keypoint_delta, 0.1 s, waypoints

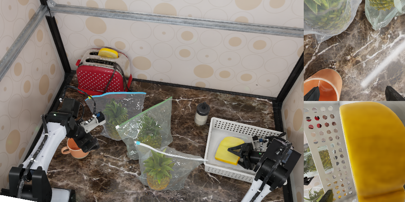R 364 1116 583, -79 47 39, 38 88 -29, 50. L -242 1002 589, 34 91 23, 58 -2 -81, 84. Camera 1168, 0 79 62, 100 -1 0

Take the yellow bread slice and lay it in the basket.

R500499501497497500502505499 L482525514451518482454517457
